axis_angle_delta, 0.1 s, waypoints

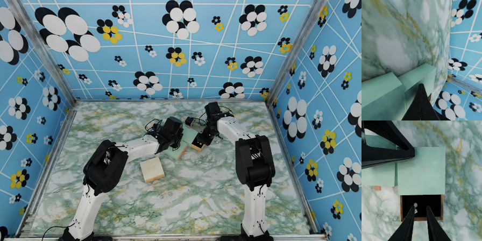R 451 -154 50, 22 32 -92, 86 -51 2, 23. L 485 -51 47, 65 -33 -68, 59 -34 73, 0. Camera -86 -48 905, 61 -1 -80, 0 -100 1

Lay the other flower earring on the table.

right position: -0.6 0.8 -1.1; rotation: 0.41 0.90 0.12 1.9; gripper: 2.4
left position: -0.3 0.2 -0.6; rotation: 0.48 0.87 -0.11 1.9
